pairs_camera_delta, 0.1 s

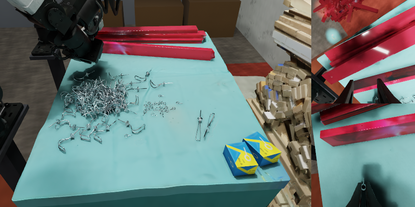R -195 -141 729, 8 16 98, 96 26 -12, 7. L -158 -326 821, 3 72 69, 90 28 -33, 37. Camera 391, 0 -77 -64

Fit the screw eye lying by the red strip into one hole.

R: position x=+10 y=-48 z=-13 rotation rx=+0.1 ry=-4.1 rz=+9.4 grip=-5 | L: position x=+0 y=+0 z=+0 rotation rx=+0.0 ry=-0.1 rz=-0.1 grip=-1
